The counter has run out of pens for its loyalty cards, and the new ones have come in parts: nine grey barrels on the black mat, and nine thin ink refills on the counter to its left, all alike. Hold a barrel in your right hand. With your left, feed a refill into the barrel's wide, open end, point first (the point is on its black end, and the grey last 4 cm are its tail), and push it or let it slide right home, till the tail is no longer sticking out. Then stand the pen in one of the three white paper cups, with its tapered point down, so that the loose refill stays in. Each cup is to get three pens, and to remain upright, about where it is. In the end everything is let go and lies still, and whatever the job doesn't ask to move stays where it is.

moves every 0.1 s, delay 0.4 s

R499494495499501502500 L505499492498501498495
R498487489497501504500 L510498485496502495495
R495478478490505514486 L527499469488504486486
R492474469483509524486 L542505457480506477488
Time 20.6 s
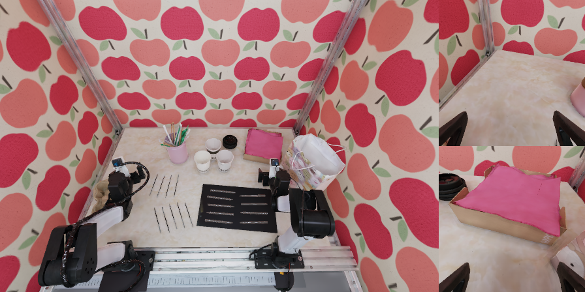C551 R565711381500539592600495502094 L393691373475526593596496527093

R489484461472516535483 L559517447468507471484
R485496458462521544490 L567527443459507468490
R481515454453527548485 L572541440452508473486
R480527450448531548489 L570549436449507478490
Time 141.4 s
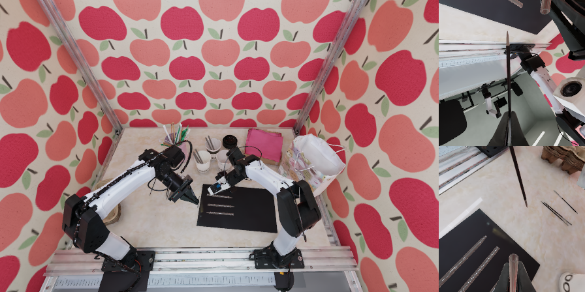C551 R491696340426564477446465577008 L481673321572555457569454556002

R496496494500497507494 L509487500500502492499
R496497494499497506494 L509488500500502492499
R496497494499497506494 L508488500500502493499
R497497495499498505494 L507490500500502494499
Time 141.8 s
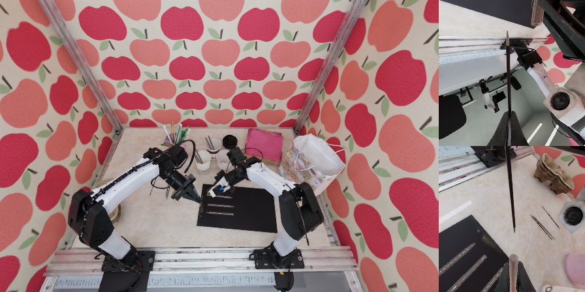C551 R488692340421557478446452569008 L483672321573551455568453556002

R498498496499498504494 L505493499500501496499
R499498498 L503497498
R499498499
hold
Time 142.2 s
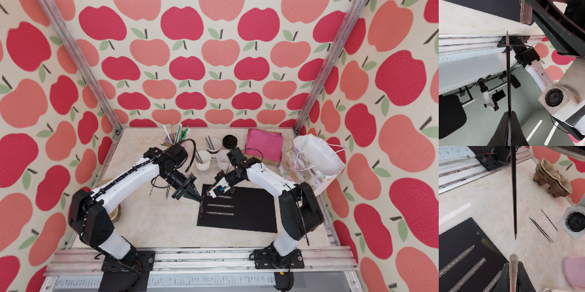C551 R488691339419554476446451569008 L484671322574549454567450556002

hold
hold
hold
hold
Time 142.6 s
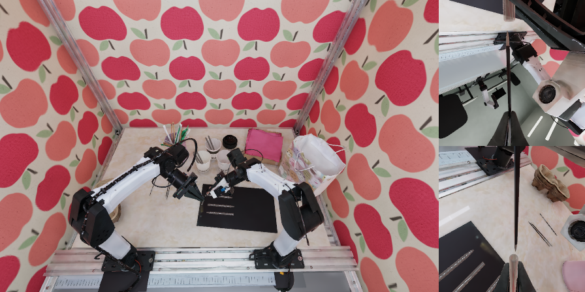C551 R487691338418552475447450568008 L485669322576546454565448555002

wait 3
R499498499
R497496497
R497494496
R498492495
R500494496
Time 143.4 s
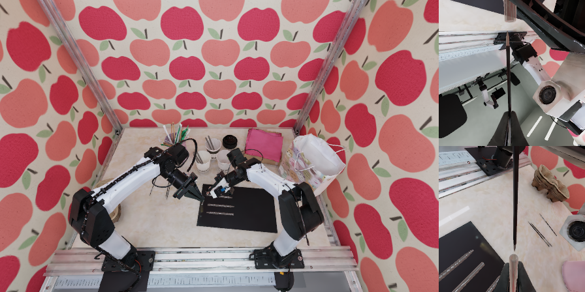C551 R487691338418551474447449568008 L485669321576546454565448555002

R501496497
R501499498
hold
hold
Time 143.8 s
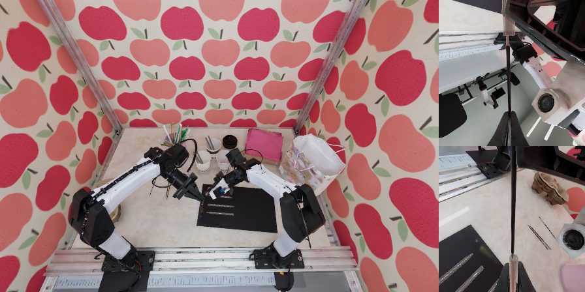C551 R486689336418551474447448567008 L485669321576546454565449555002

hold
hold
hold
hold
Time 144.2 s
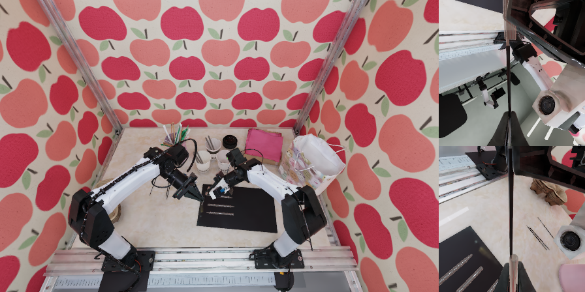C551 R486688336418551475447448567008 L485669321576546454565448555002

hold
hold
hold
hold
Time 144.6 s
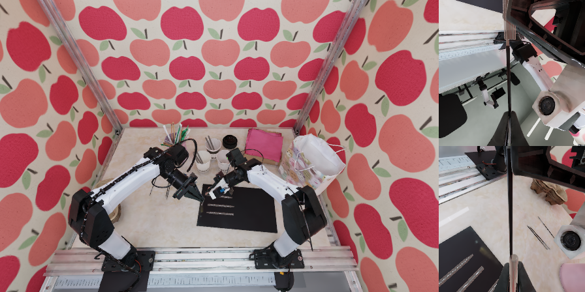C551 R486688336418551475447449568008 L485669321576546454565448555002

R501501499
R501502497
R501502498
hold
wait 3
